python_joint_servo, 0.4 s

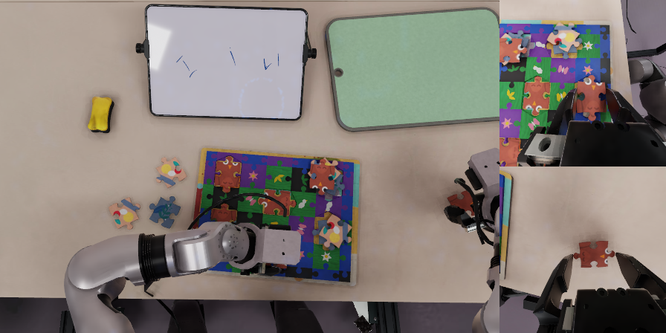R joints -70 -78 75 42 52 45 54, 279 -372 46, 27 9 -96, 29 -96 -1, 67. L joints -72 41 -70 -21 -52 52 -25, 201 -45 28, -7 -56 -83, -99 10 2, 44. Camera 151 -1 859, 24 0 -97, -2 -100 -1
right.servo_j([-1.222, -1.367, 1.305, 0.728, 0.912, 0.792, 0.940])
right.gripper.move(0.067)
left.servo_j([-1.255, 0.715, -1.228, -0.365, -0.911, 0.913, -0.429])
left.gripper.move(0.044)

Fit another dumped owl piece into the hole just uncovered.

right.gripper.move(0.061)
left.servo_j([-1.262, 0.724, -1.223, -0.360, -0.907, 0.911, -0.432])
left.gripper.move(0.038)
